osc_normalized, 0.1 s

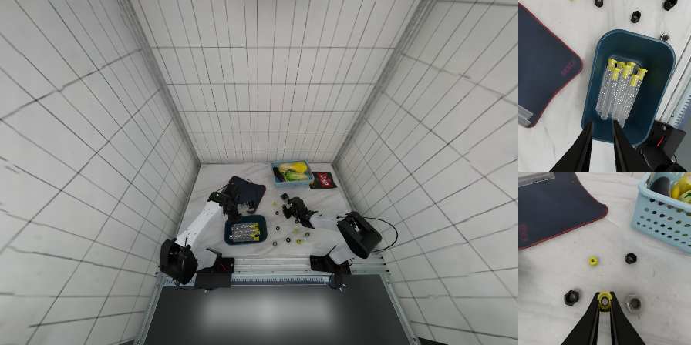R 321 -93 47, 65 38 -66, 55 -83 7, 13. L 207 179 148, 9 -27 -96, -95 -31 0, 24. Camera -126 69 923, 64 0 -76, -1 -100 0

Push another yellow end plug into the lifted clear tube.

[-0.008, -0.005, 0.008, -0.047, 0.047, 0.030, 1.00, 0.063, 0.028, 0.009, 0.001, -0.001, 0.051, 0.49]
